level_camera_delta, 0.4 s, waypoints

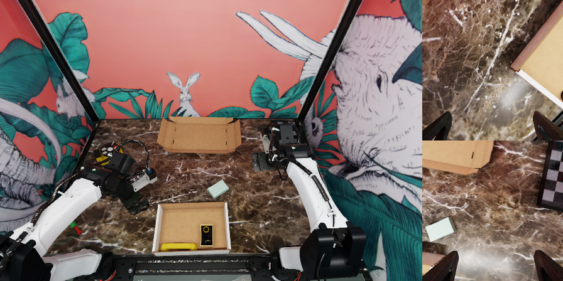R 208 677 459, -9 87 49, 98 0 18, 83. L -263 758 346, 23 96 19, 64 0 -77, 95. Camera 870, 0 77 64, 100 0 0

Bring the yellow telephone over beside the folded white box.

R500500500500500500499 L389492628505464498501
